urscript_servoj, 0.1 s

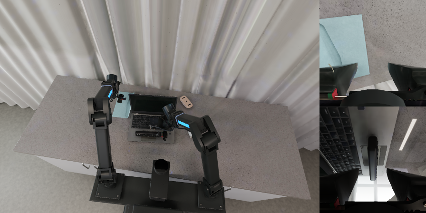R joints 32 122 72 -23 -26 -56, 320 41 99, -2 51 -86, -100 -4 0, 55. L joints 9 137 104 -39 -11 19, 514 365 111, 27 23 -93, 10 96 26, 61. Camera -129 14 1128, 52 3 -86, 9 -100 2
servoj([0.5601, 2.1291, 1.2565, -0.4002, -0.4606, -0.9773]) # right
rq_move(88) # right
servoj([0.1604, 2.3879, 1.8192, -0.6742, -0.1848, 0.3277]) # left
rq_move(70) # left

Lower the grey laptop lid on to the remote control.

servoj([0.5614, 2.1242, 1.2557, -0.4021, -0.4637, -0.9758]) # right
rq_move(87) # right
servoj([0.1567, 2.4417, 1.8900, -0.7165, -0.2101, 0.2761]) # left
rq_move(72) # left
